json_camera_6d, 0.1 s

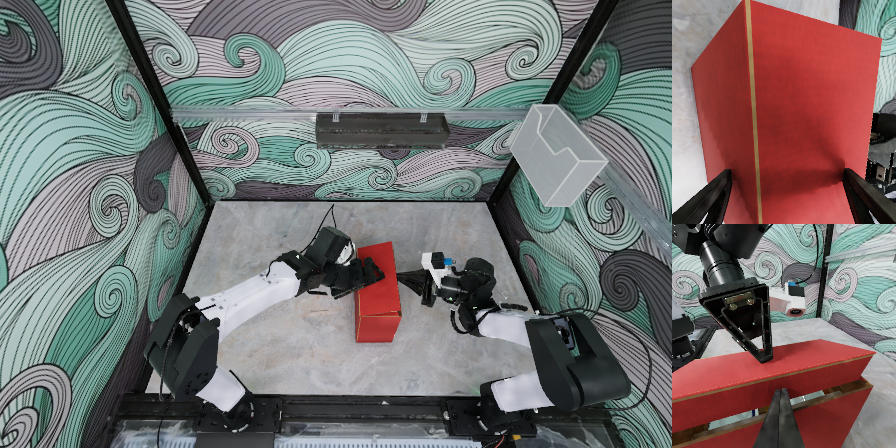R 168 137 784, -96 -19 22, 29 -71 64, 0. L 80 151 789, 69 26 68, 71 -45 -54, 90. Camera 884, 0 -65 -76
{"right": {"position": [0.168, 0.137, 0.784], "rotation": [-0.040, -0.675, -0.737, 0.286, -0.715, 0.639], "gripper": 0.000}, "left": {"position": [0.080, 0.151, 0.789], "rotation": [-0.165, -0.854, 0.493, 0.709, -0.450, -0.543], "gripper": 0.090}}

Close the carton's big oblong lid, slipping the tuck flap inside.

{"right": {"position": [0.168, 0.139, 0.787], "rotation": [-0.055, -0.665, -0.745, 0.294, -0.724, 0.624], "gripper": 0.000}, "left": {"position": [0.076, 0.152, 0.798], "rotation": [-0.170, -0.863, 0.476, 0.755, -0.424, -0.501], "gripper": 0.090}}
